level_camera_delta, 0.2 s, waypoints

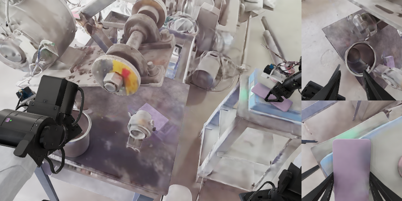R 595 658 649, -22 94 27, 70 -4 71, 76. L -195 483 297, -24 82 52, 76 -18 63, 54. Camera 666, 6 75 66, 100 -8 0

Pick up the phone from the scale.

R498477494499500501485 L500500500500500500501
